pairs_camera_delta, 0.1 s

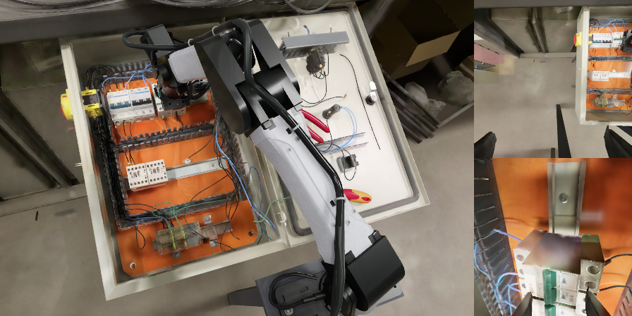R -169 -165 863, -22 2 97, 21 98 3, 43. L -359 -45 217, -28 -7 96, 94 -20 26, 92. Camera 549, 15 -40 -91

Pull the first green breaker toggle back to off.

R: position x=-2 y=+4 z=+10 rotation rx=-0.9 ry=+0.2 rz=-0.3 grip=-11 | L: position x=+0 y=+0 z=+0
